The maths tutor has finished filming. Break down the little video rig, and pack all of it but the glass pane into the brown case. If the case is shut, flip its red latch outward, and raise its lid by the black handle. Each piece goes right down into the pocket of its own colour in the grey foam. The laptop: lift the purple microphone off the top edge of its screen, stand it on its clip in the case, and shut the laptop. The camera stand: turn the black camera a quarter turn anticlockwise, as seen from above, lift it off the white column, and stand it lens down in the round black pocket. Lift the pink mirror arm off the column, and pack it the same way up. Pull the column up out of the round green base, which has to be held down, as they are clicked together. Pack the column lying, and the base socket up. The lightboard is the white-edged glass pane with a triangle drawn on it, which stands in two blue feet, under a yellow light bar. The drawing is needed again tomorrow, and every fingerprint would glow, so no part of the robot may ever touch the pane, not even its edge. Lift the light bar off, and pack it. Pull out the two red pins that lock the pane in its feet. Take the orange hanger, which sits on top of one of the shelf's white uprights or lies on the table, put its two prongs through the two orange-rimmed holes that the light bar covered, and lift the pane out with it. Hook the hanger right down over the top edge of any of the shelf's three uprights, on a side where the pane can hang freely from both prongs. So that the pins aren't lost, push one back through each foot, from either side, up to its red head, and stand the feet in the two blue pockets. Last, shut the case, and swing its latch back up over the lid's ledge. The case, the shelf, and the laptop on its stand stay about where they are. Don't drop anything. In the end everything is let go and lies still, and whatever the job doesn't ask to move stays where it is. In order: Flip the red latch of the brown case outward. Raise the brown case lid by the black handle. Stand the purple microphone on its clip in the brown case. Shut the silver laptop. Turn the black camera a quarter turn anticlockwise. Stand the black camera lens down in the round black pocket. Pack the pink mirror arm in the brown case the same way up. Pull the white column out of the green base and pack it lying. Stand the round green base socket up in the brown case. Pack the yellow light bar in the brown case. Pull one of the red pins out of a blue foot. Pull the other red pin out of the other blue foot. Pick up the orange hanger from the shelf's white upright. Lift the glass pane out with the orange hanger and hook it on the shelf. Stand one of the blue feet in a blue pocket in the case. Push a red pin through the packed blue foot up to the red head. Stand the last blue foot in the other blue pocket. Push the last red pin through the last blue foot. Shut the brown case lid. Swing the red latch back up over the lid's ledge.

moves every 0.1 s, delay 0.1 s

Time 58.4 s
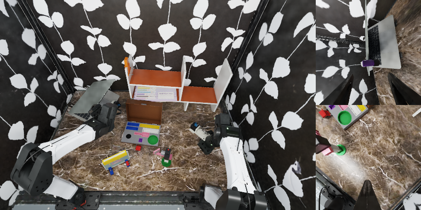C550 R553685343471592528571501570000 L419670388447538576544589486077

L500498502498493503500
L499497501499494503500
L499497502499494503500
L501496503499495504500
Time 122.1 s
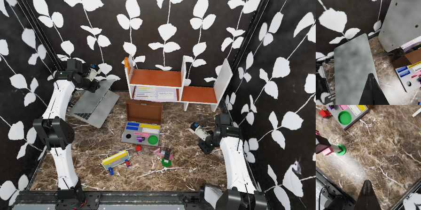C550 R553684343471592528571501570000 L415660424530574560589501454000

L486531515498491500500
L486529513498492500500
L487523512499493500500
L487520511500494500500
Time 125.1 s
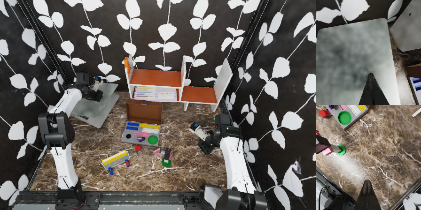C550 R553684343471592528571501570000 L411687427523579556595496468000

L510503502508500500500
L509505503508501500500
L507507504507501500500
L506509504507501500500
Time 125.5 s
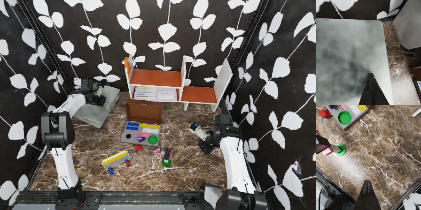C550 R553684343471592528571501570000 L414696426522579557595497468000

L504512505506501500500
L503515505505501500500
L502509505505501500500
L501512505504501500500
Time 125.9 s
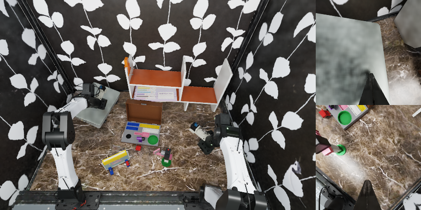C550 R553684343471592528571501570000 L414702426522577560595498468000

L500515505
L499516504
L499514503
L499512502
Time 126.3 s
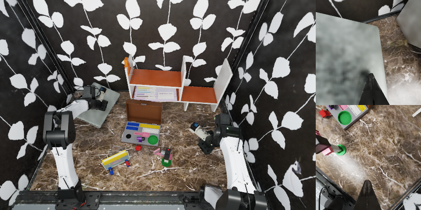C550 R553684343471592528571501570000 L414706427522576561595499468000

L499510501
L499510501
L498511501
L497512501
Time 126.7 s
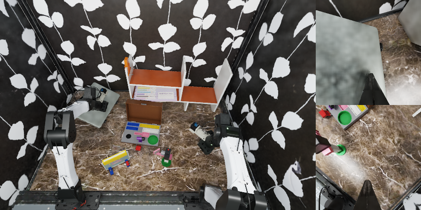C550 R553684343471592528571501570000 L414708427522576562595499468000

L497511500
L498508499
L499506499
L499506499
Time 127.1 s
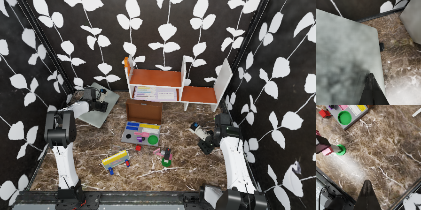C550 R553684343471592528571501570000 L413710428522575562595498468000

L499506499
L499506499
L499506499
L499506498
L499506498
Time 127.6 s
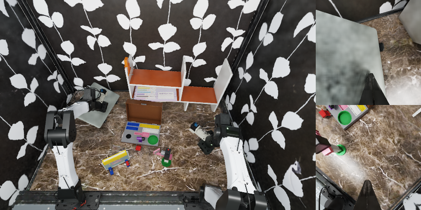C550 R553684343471592528571501570000 L413710428523575562594499467000

L499506498
L498508498
L497509498
L497511498
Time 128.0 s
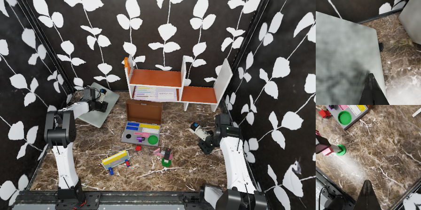C550 R553684343471592528571501570000 L413710428524574563594499466000

L496513497497499500500
L497513496496499501500
L497513495496499501500
L497513494496498501500
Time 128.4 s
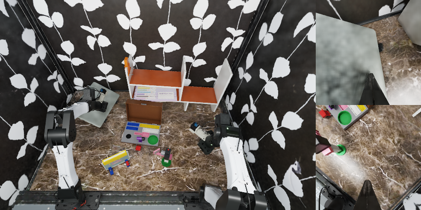C550 R553684343471592528571501570000 L413710429525573564594499465000

L497513494495498501500
L497513494495498501500
L497513494495498501500
L497513494495498501500
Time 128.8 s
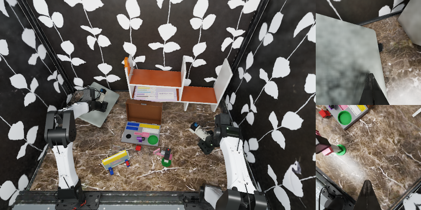C550 R553684343471592528571501570000 L413710429525572564594499465000

L497513493495498501500
R515500500 L502504489493499501540
R530500500 L507495484492500500540
R527500500 L504496485492500501540
R521498501501496501500 L501482486494501503538
R517496501502494501500 L499467489498502504525
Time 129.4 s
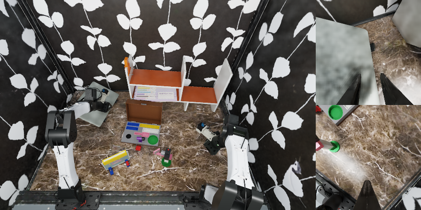C550 R562686343473592528574501567000 L417709428529573562592497462051

R522495501502495501500 L498453491501502505511
R518496501501496501500 L498450494503502504500
R507496501501495501500 L506450485503506504500
R500496500501495502500 L513451476504510504500
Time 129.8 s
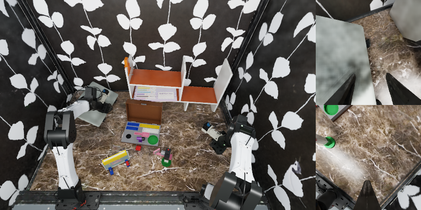C550 R569685343473592528573500568000 L417708424527578557591498459068

R497496500501497502500 L519454465503513505500
R498496500 L525459459502515504500
R498497501 L531464459501516504500
R498497501 L534467459500516503500
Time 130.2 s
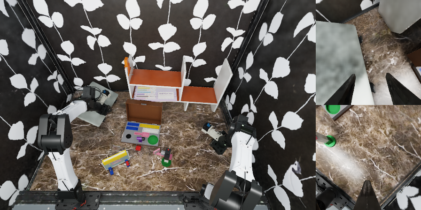C550 R569685343472592528572500570000 L420701415529580553587502450068

R499497501 L526470470501512502500
L525469470501512501500
L527467468502512501500
L532466462501514501500
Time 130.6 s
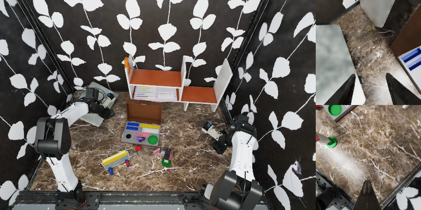C550 R568684344471591529571501570000 L427699405532583547580503440068

L527467470502511500500
L527467471502511501500
L528470468501511501500
L532470462500512502500
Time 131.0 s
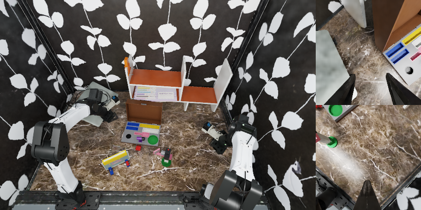C550 R568684343471591528571501570000 L435695397535584542572504431068

L526471470501510501500
L524470471501509501500
L524472469501509502500
L528471464500511503500
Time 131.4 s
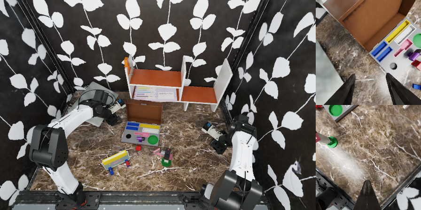C550 R568684343471591528571501570000 L443692389537586536564504423068

L523472470501509502500
L523472471501509502500
L524471470501509502500
L529468467502511502500
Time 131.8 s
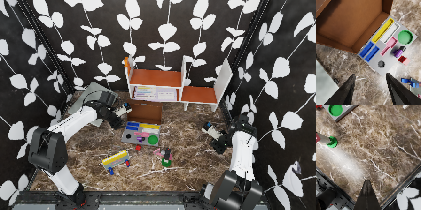C550 R568684343471591528571501570000 L452691380538588529555503417068

L524467474503509501500
L523464476504508500500
L525464476504509500500
L529464472503510501500
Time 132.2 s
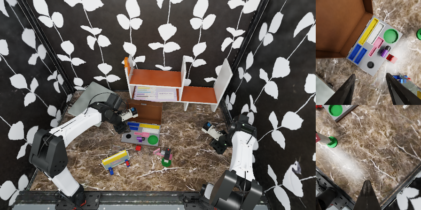C550 R568684343471591528571501570000 L460689372537590522546503411068

L525465476503509500500
L524467476503508500500
L524470474502509501500
L529471470501511502500
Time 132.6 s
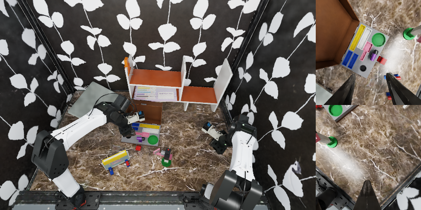C550 R568684343471591528571501570000 L469686365537591518535504406068

L524473475501509500500
L523478475500509501500
L523483473499510503500
L530482470499512503500
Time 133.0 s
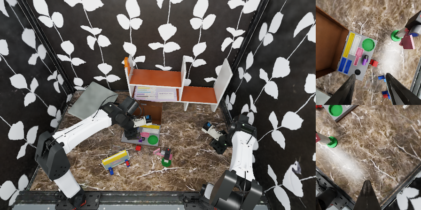C550 R568684343471591528571501570000 L477682358537592513524504403068

L524481474499510501500
L523482476499510501500
L525482476500511501500
L533482474500513501500
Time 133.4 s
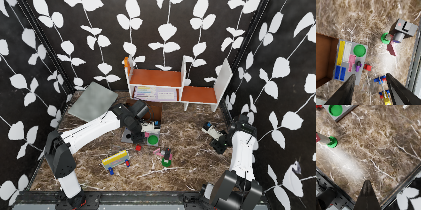C550 R568684343471591528571501570000 L487681351535593507512503401068

L527483475500511500500
L524487474499512501500
L523489474499513502500
L525490474499514502500
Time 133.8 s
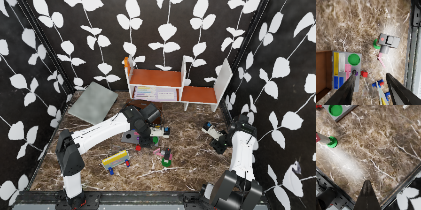C550 R568684343471591528571501570000 L497682345533594501499502400068

L521489475499512501500
L515489478499510501500
L511489483499508500500
L511489485499507500500
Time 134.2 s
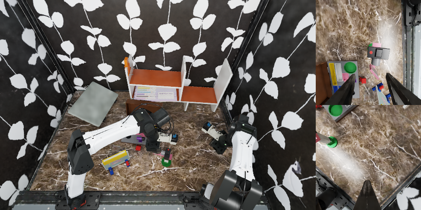C550 R568684343471591528571501570000 L504684340530595496487500401068

L510490484498507500500
L509488485498506499500
L508487486499505499500
L507486486499505498500
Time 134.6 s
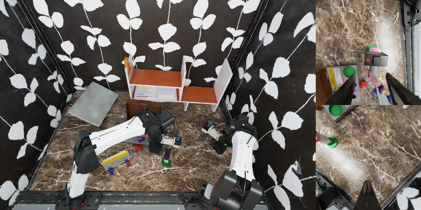C550 R568684343471591528571501570000 L507686338528596494481499402068

L508486486499505498500
L508486487498505498500
L506485488498504498500
L504484489498503498500
